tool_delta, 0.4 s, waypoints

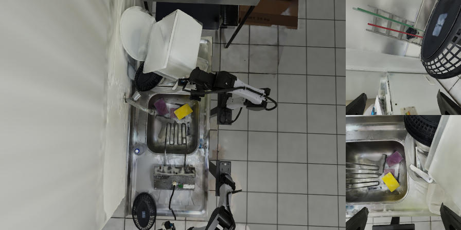R 86 1038 215, -49 87 4, 7 -1 100, 92. L -96 1238 -620, -96 28 4, 28 92 28, 91. Camera 1480, 0 100 8, 100 0 0

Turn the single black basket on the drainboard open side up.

R500500500 L489558526509554519499
